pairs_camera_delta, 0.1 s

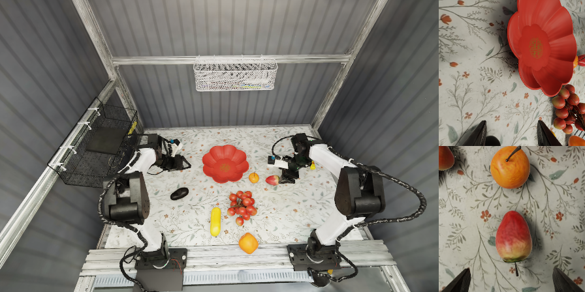R 299 140 884, -32 55 77, 22 -75 63, 80. L -166 99 880, 61 28 74, 79 -18 -59, 47. Camera 860, -1 -65 -76

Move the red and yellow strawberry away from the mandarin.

R: position x=-6 y=+18 z=+27 rotation rx=+0.0 ry=+0.2 rz=+0.1 grip=-1 | L: position x=+0 y=+0 z=+0 grip=-1
